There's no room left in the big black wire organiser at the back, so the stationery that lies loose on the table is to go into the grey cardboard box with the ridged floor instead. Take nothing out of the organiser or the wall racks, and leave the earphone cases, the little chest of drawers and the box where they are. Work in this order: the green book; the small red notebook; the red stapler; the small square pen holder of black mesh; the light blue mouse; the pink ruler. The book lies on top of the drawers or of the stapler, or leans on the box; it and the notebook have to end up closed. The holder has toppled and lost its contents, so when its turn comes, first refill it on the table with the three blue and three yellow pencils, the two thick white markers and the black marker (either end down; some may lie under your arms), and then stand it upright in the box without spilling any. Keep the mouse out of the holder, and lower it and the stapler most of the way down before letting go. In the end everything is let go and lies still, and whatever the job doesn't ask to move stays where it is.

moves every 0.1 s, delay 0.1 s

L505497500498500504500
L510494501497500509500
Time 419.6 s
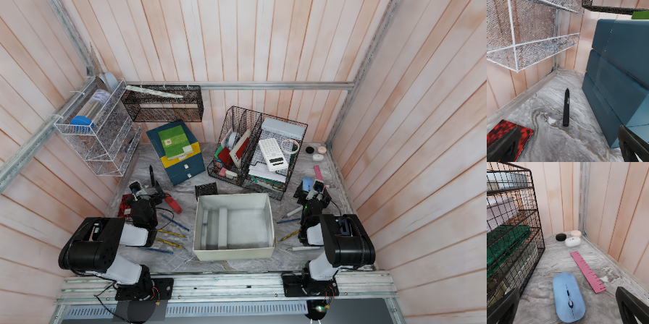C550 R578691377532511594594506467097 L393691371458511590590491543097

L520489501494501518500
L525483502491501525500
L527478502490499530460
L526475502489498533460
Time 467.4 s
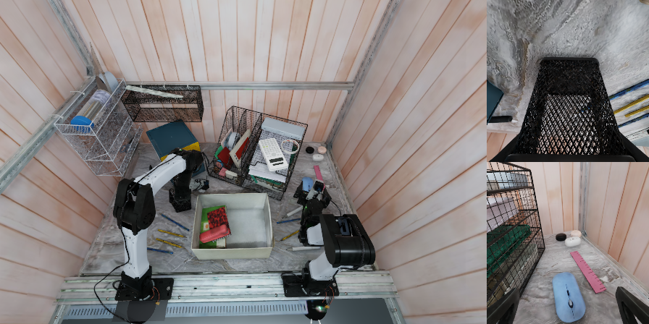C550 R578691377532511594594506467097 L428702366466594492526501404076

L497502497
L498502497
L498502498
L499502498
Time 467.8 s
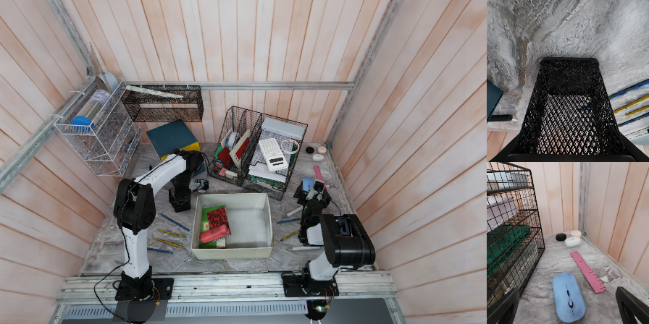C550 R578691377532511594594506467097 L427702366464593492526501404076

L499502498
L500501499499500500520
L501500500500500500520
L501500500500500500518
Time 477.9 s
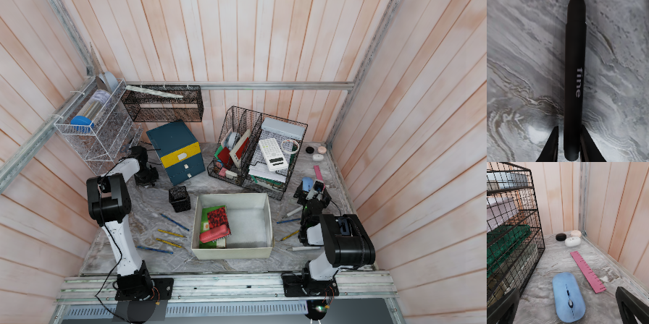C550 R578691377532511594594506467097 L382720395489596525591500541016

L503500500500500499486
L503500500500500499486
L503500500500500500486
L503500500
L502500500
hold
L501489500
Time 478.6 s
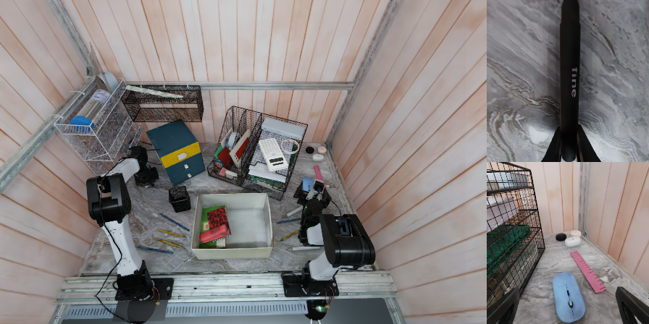C550 R578691377532511594594506467097 L382720395489596525591500542016

L501477500
L510464485500500498490
L519451472502501496490
L531438459503497490490
L539428455505494484490
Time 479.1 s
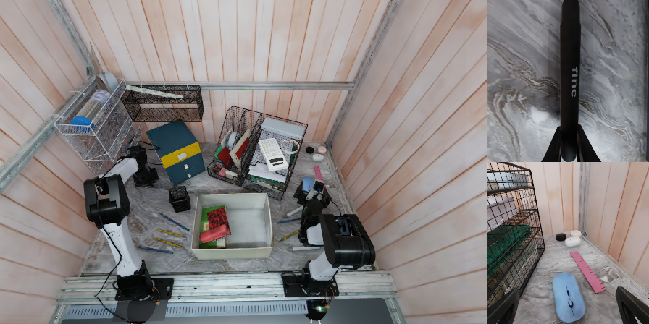C550 R578691377532511594594506467097 L387713388493597522591497542015

L541431461503487479490
L542441464499483475490
L541452468495480472490
L540454472493478471490
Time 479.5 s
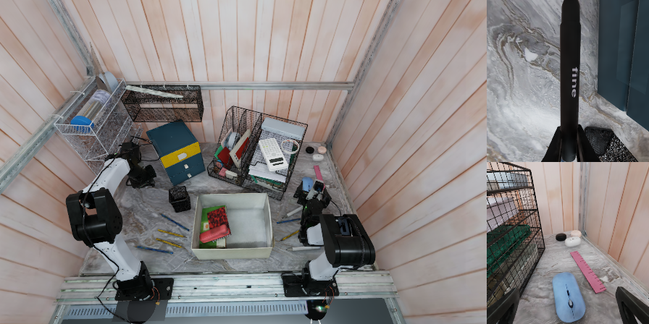C550 R578691377532511594594506467097 L398697378510596524581478555015

L538450477493476472490
L537446480493476473490
L537445481491475474490
L538447481490476474490
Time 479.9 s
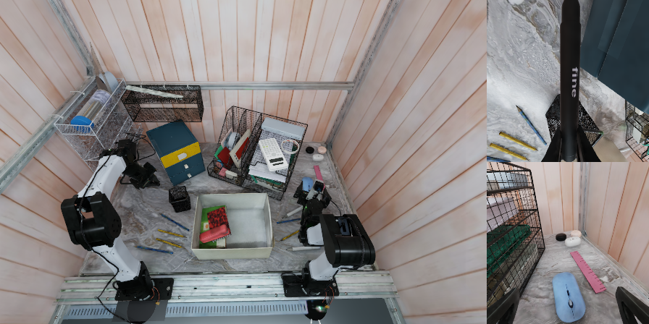C550 R578691377532511594594506467097 L407686375530593522557464574015

L539449481488476474490
L539449481486476474490
L539449484485477474490
L540448485484478474490
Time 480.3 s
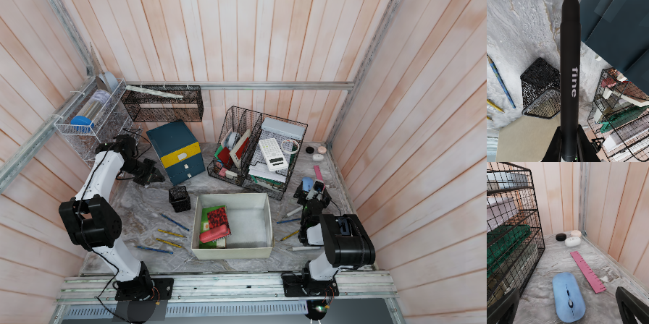C550 R578691377532511594594506467097 L417675372547586520529464589016

L543452488482479473490
L544455490480481472490
L545462493478483471490
L544468496476484471490
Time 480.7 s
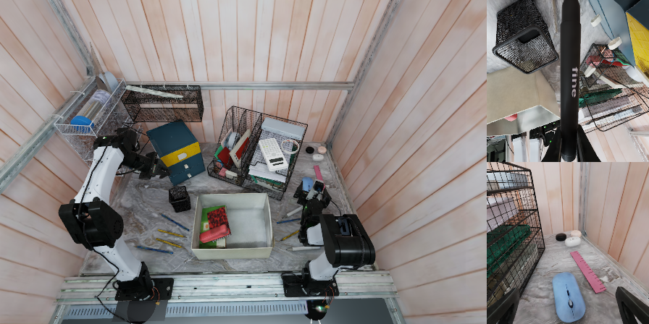C550 R578691377532511594594506467097 L429663372563575519503474596016

L539479496476486473490
L534485497477489474490
L523494497482492479490
L515505497486494484490
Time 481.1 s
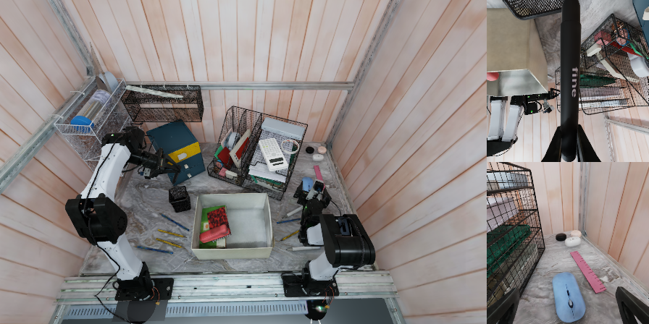C550 R578691377532511594594506467097 L438661373577562513487495599016

L509504497491497489490
L506498498496498493490
L505492499499499495490
L504491497500500496490
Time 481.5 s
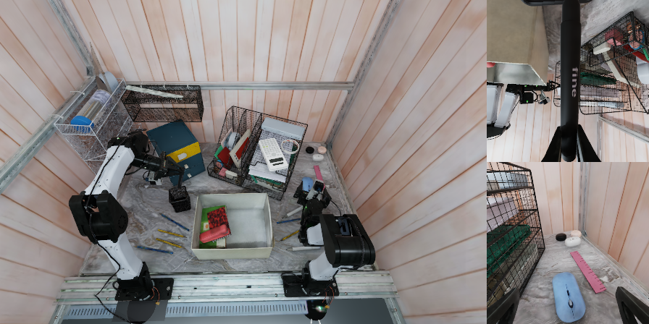C550 R578691377532511594594506467097 L440664373581558511484503599016

L503492496499500497490
L503492495499500497490
L503493495
L502494495
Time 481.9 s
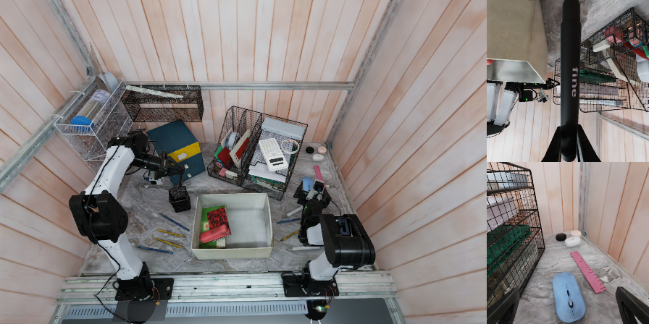C550 R578691377532511594594506467097 L440663373582556511484504599016

L501495496
L501496496
L501496497
L500497498
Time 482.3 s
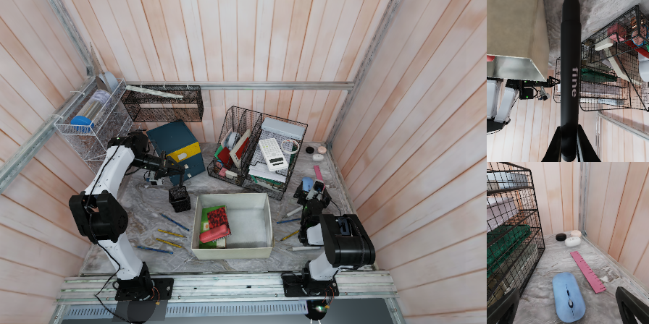C550 R578691377532511594594506467097 L441663373583555510484506599015

L500497499
L500497499
L500497499
hold
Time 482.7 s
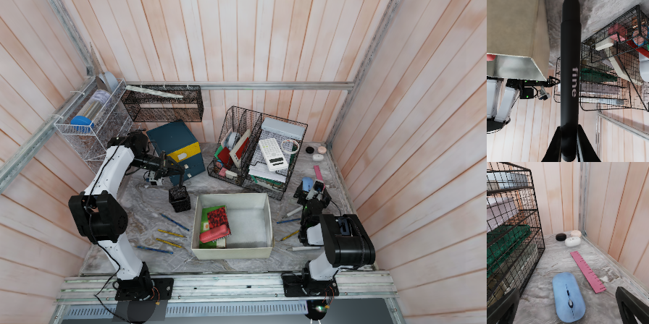C550 R578691377532511594594506467097 L441662372583555510484505599015

hold
hold
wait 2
L497512500500500500509
L494522499
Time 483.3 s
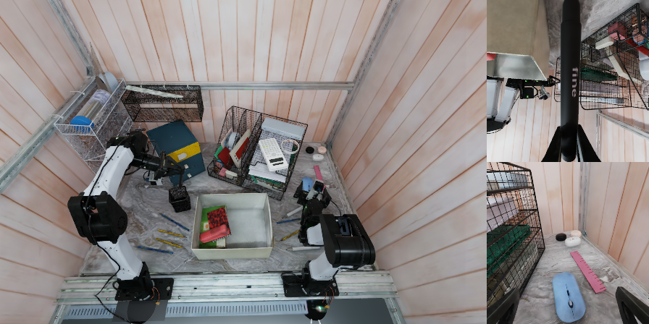C550 R578691377532511594594506467097 L441662372583555510484505599016

L489535498
L486540501
L483540504505500500500
L483537506507500501500
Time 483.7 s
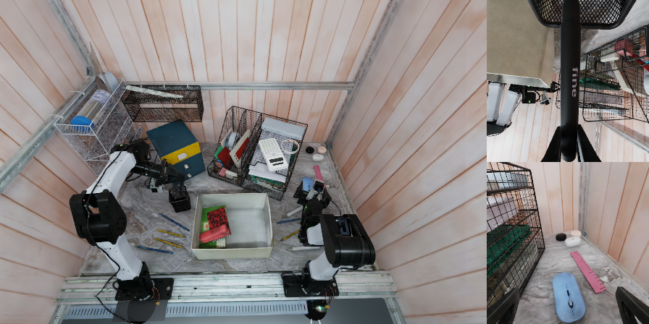C550 R578691377532511594594506467097 L438673369583555507484510598016

L486534506507501501500
L487533506506501501500
L488530506505501501500
L488531505503500500500
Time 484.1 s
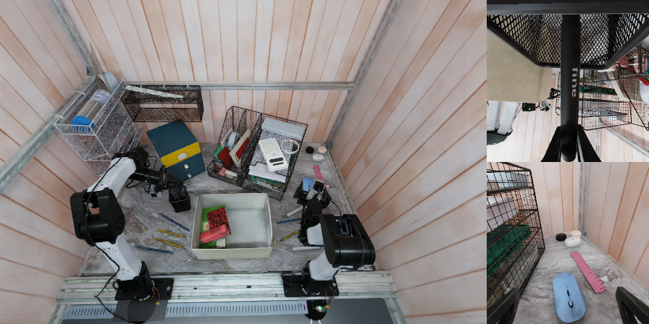C550 R578691377532511594594506467097 L436681369583555509485506599016

L490525505
L493520505
L495515505500500500515
L496513504500500500515
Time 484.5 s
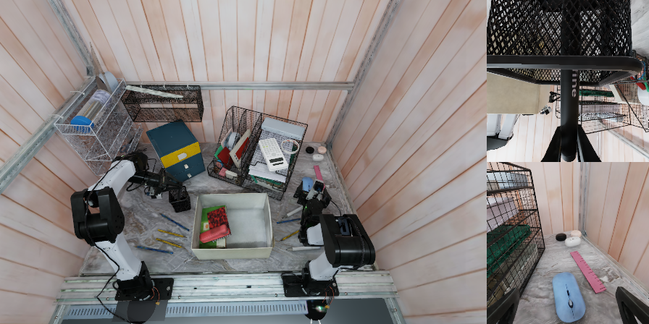C550 R578691377532511594594506467097 L434684369583555511485504599021

L496513503499500500510
L496513503
L496512502
L497508501
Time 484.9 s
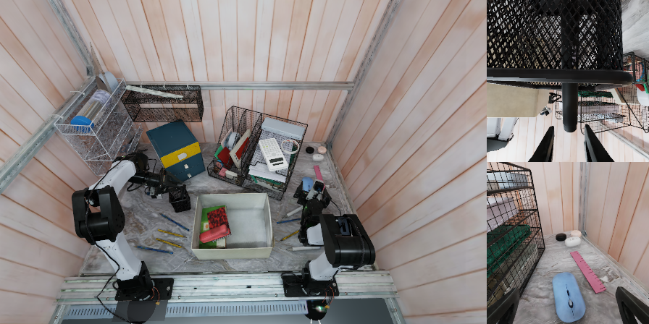C550 R578691377532511594594506467097 L434687370583555510485505599031

L499503500
hold
hold
hold
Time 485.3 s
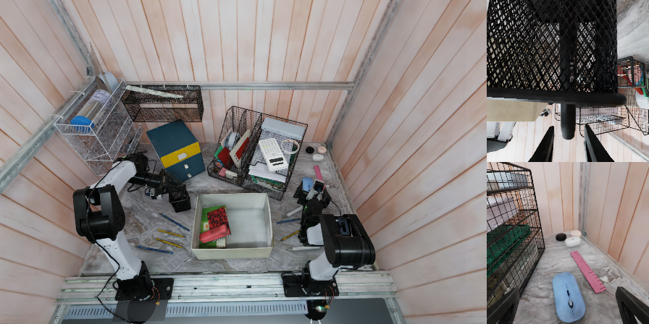C550 R578691377532511594594506467097 L433688370583555510485505599031

L497490500
L494481500
L490469499
L487460499
L481465484500503506500
L476473470501506512500
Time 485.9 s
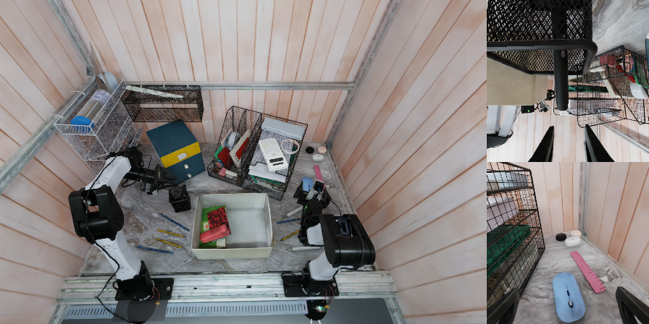C550 R578691377532511594594506467097 L430679371582555513484501599031

L472495453501510520500
L470505444503513527500
L471517438504516530500
L470528438502518532500
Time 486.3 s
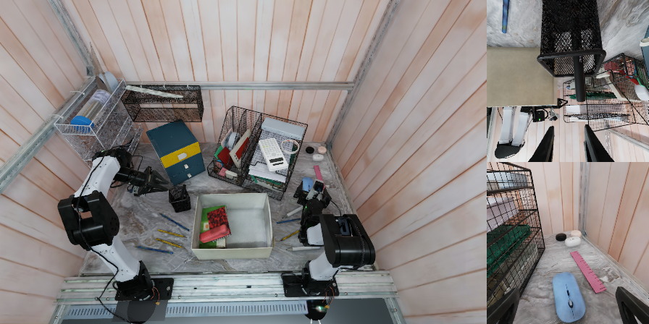C550 R578691377532511594594506467097 L421678358571570508493496600031

L468539441501519533500
L466545445501520533500
L469546456502518530500
L472545467503516527500
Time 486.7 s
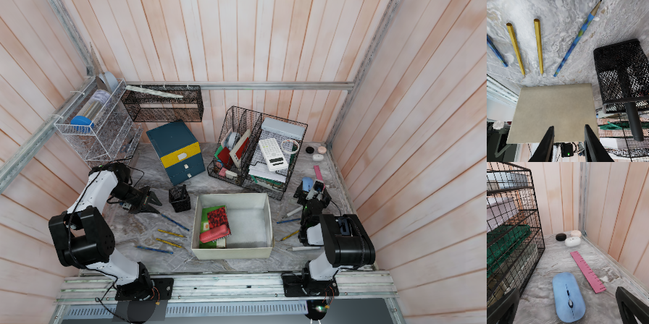C550 R578691377532511594594506467097 L416692339552585494511500599031

L477536481504512521500
L482528490504509517500
L486514499505506512500
L489505502505504509500
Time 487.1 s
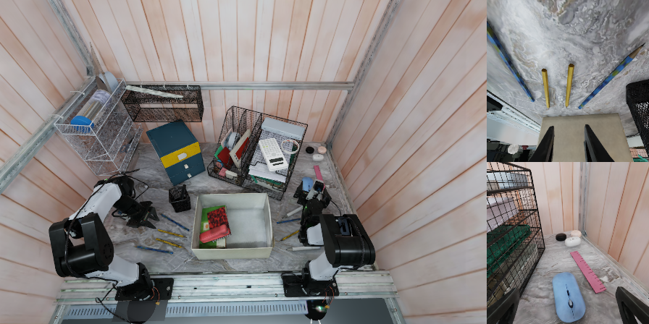C550 R578691377532511594594506467097 L412703332540591490519502598031

L492499503504503507500
L494498502503503506500
L495497500502502506500
L496497500502502505500
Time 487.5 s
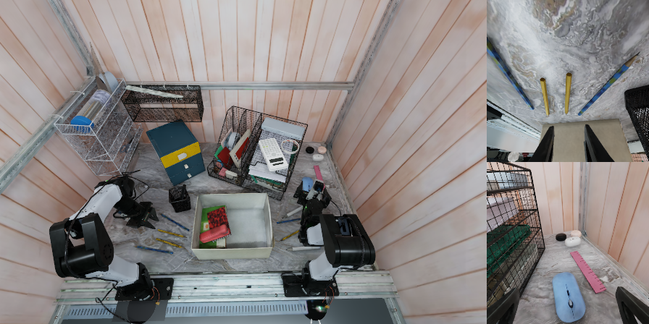C550 R578691377532511594594506467097 L410703333537592492520501598031

L497497500502502504500
L498499500501501503500
L499500500
hold
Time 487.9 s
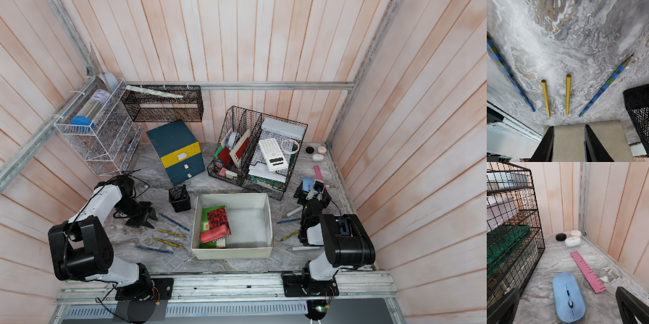C550 R578691377532511594594506467097 L410703333534594492522500598031

hold
hold
L503511500
L505522500
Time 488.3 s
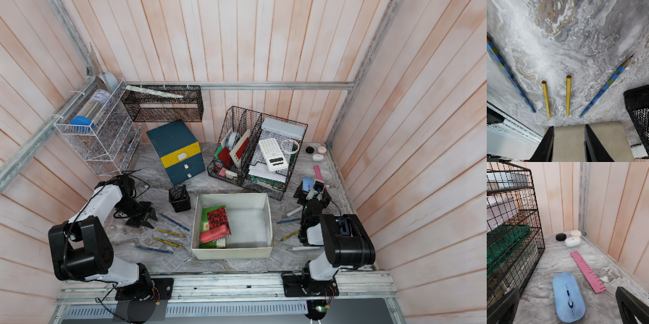C550 R578691377532511594594506467097 L410703333533594493523500597031

L507533499
L507538502
L506536505
L505533506
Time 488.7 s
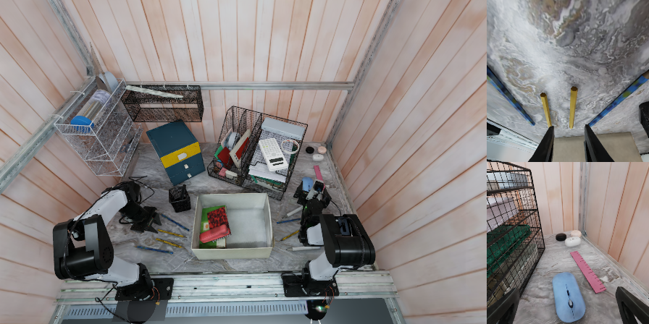C550 R578691377532511594594506467097 L412713331533594491524501597031

L502525507
L501520506
L501513504
L501509502
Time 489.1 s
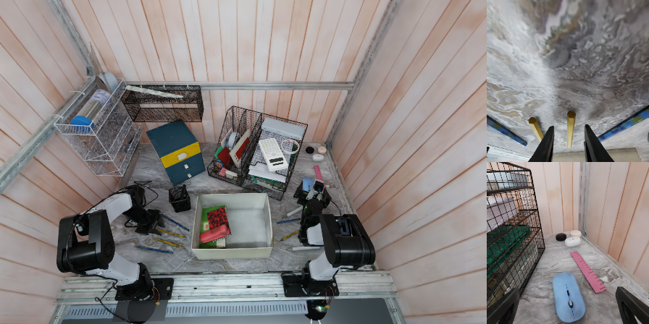C550 R578691377532511594594506467097 L413719333532594493523499597031

L501506501
L501506499
L502505498497499498500
L502505497497499498500
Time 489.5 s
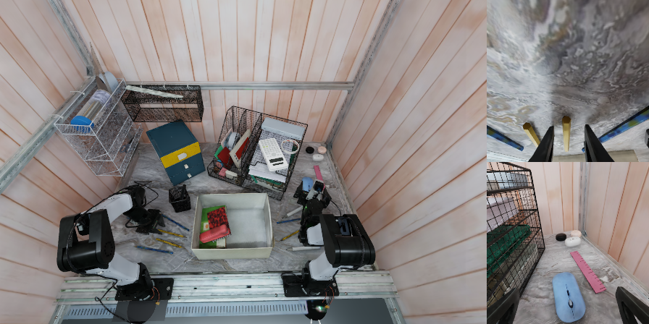C550 R578691377532511594594506467097 L413720333532595494523498597031

L502504498
L501502499
L502502498
L501501499499500499470
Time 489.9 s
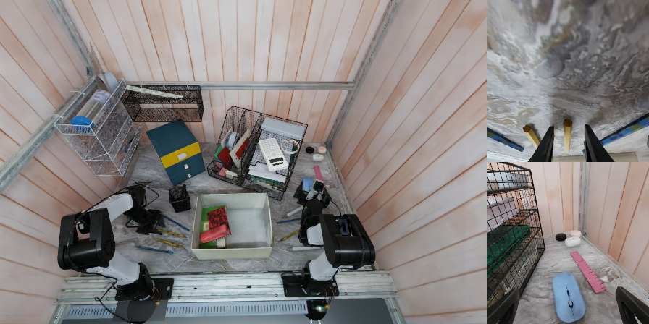C550 R578691377532511594594506467097 L413720333532594493523499597031

L501500500500500500470
L500499501500500500487
L500499500500500500495
L499500499500500500495
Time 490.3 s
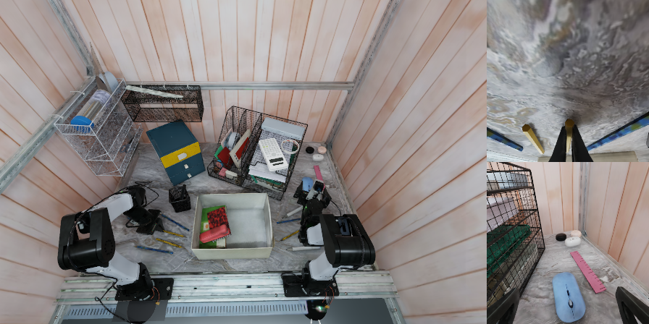C550 R578691377532511594594506467097 L413720333533594493523499597007

L499500499500500500495
L500488500
L501477500
L503458503505503502495
L504442508511505505495
L508442510517510509495
L510450510519513512495
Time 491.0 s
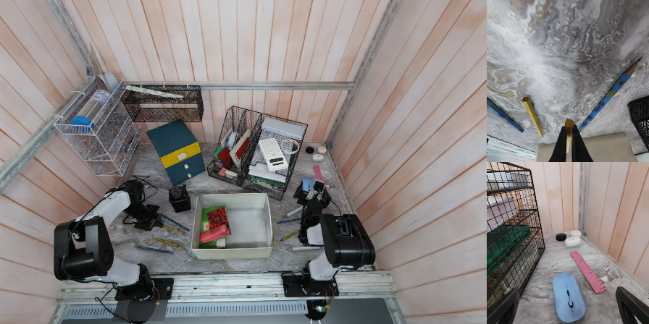C550 R578691377532511594594506467097 L414709336530595500527491596007

L511462509520514514495
L509468512521514516495
L508469516523514518495
L507469521525515519495
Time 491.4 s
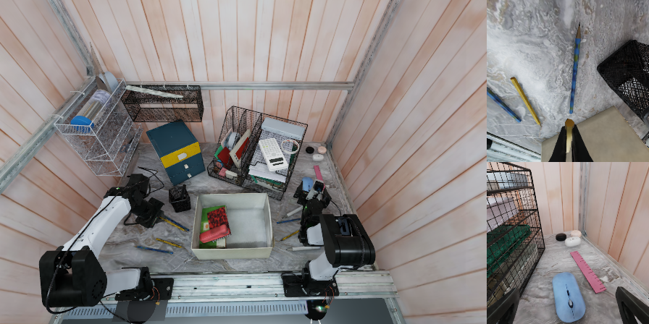C550 R578691377532511594594506467097 L420697337518597516547477585007

L507467523526515519495
L507465524527515520495
L509462524527516521495
L511459525528516522495
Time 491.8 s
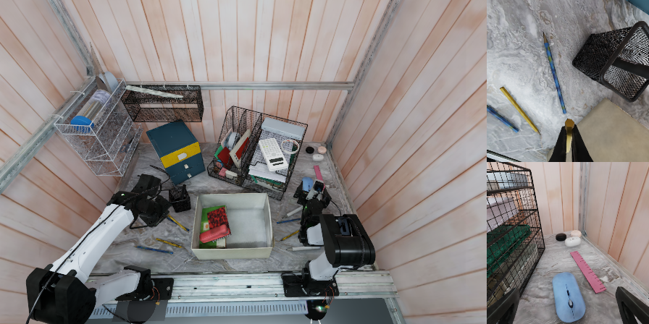C550 R578691377532511594594506467097 L426691340506594533567472569007

L511455526527516522495
L513451527528516522495
L513447527528516523495
L515446526528516523495
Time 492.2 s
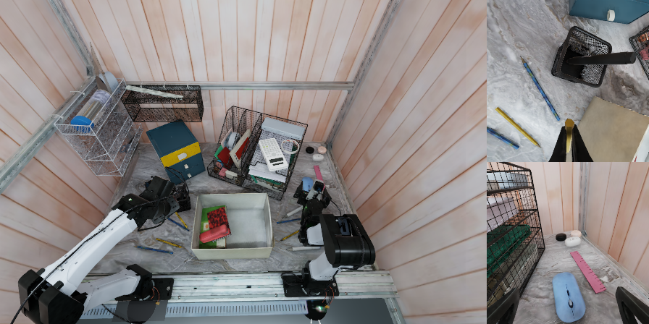C550 R578691377532511594594506467097 L431684343497588548583475550007

L514446526527516523495
L515447526526515523495
L514450527525515524495
L514452528525516525495
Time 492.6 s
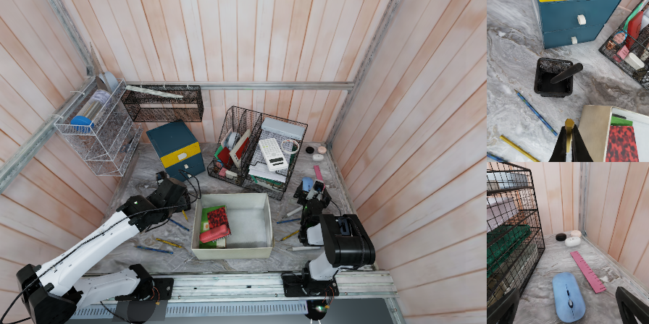C550 R578691377532511594594506467097 L439672348491573567596490525007

L512456530525515525495
L511458531525515525495
L508466532523512523495
L504476531520510521495
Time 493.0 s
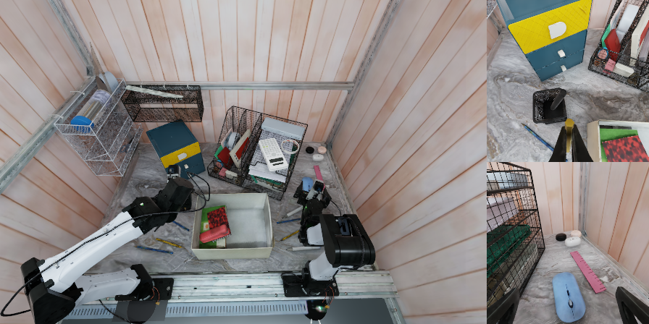C550 R578691377532511594594506467097 L442665355488557581599510507007

L501484528517507517495
L500487525515506513495
L496488524515503509495
L495489524514502506495
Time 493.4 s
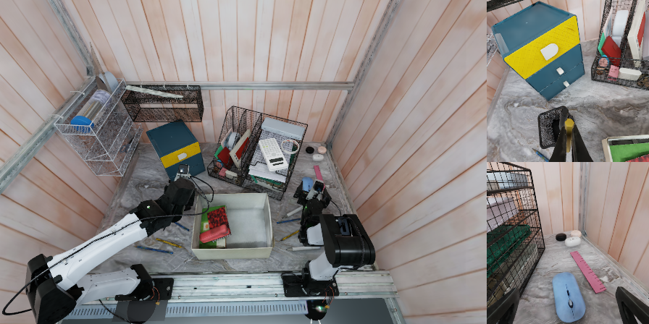C550 R578691377532511594594506467097 L442667360488548587596527499007

L496486519512500503495
L499483514510500500495
L501481510509500498495
L499483508508499498495
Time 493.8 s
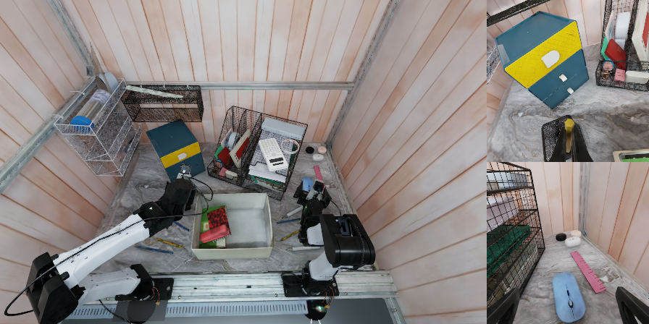C550 R578691377532511594594506467097 L442667363487544589595531498007

L498485507507499498495
L498486506506498498495
L498488505505498498495
L498491503504499499495
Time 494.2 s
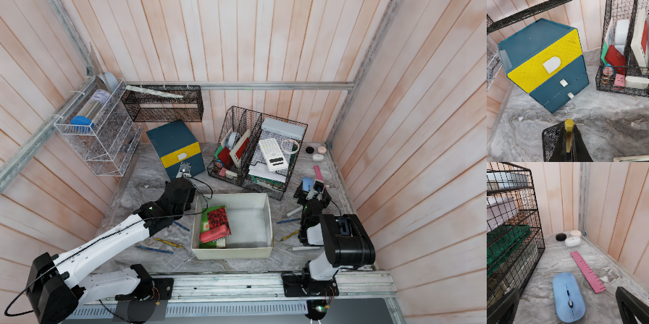C550 R578691377532511594594506467097 L442665365487541590595530500007

L498493502503499499495
L499495501
L499497499
hold
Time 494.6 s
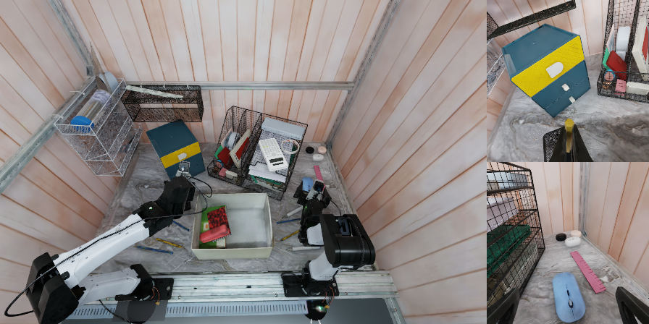C550 R578691377532511594594506467097 L442664366487539591595530501007

hold
hold
hold
hold
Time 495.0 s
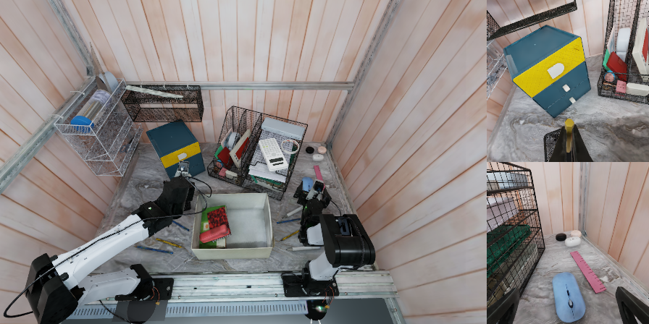C550 R578691377532511594594506467097 L441663365487538592596529502007

hold
L497512499499500500509
L494523499
L490536498
L490540498
L492535499502502498500
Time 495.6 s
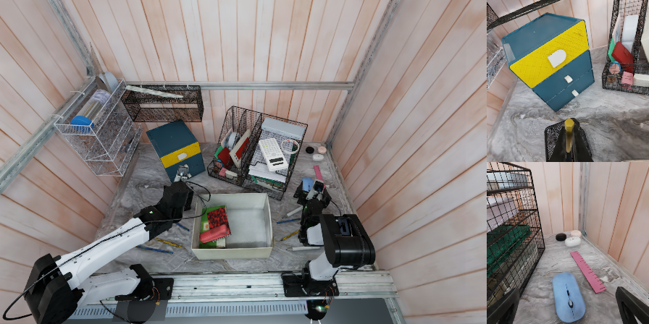C550 R578691377532511594594506467097 L437674363483541590595532503007

L495529501503503497500
L498522503504503496500
L499520504504503496500
L501517504504503496500
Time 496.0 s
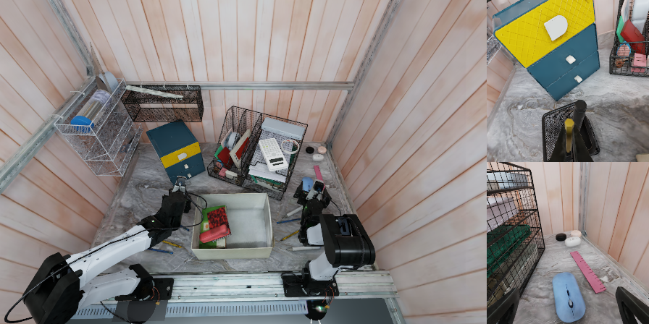C550 R578691377532511594594506467097 L433685362483540590595532503007

L501518504503503497500
L504512504502503497500
L505505504501503497500
L506500504501503498516
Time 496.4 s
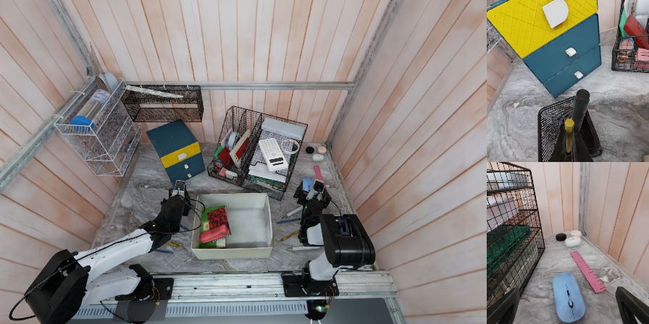C550 R578691377532511594594506467097 L432689362484539591595531503007

L505501503501503498516
L505502503500502499510
L504503502
L503504501
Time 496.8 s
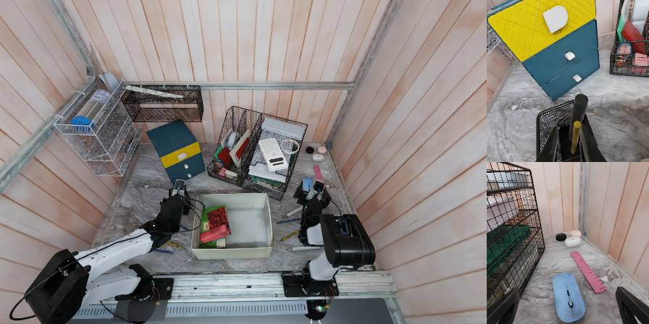C550 R578691377532511594594506467097 L433688363485538591595530503022

L503503501
L502502500
hold
hold
